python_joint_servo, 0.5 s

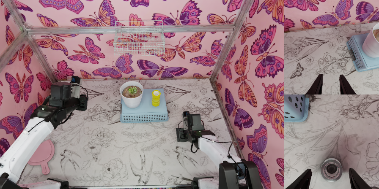R joints 4 71 32 -20 0 -1, 286 -283 51, 51 4 -86, 8 -100 1, 67. L joints -13 73 67 -31 -2 -1, 379 228 258, 78 -14 -61, -18 -98 0, 30. Camera -125 -51 892, 63 -1 -77, -2 -100 0
right.servo_j([0.070, 1.242, 0.554, -0.344, 0.006, -0.012])
right.gripper.move(0.067)
left.servo_j([-0.219, 1.272, 1.169, -0.544, -0.036, -0.024])
left.gripper.move(0.030)

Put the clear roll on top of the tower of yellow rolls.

right.servo_j([0.065, 1.259, 0.519, -0.297, -0.007, -0.017])
right.gripper.move(0.068)
left.gripper.move(0.031)
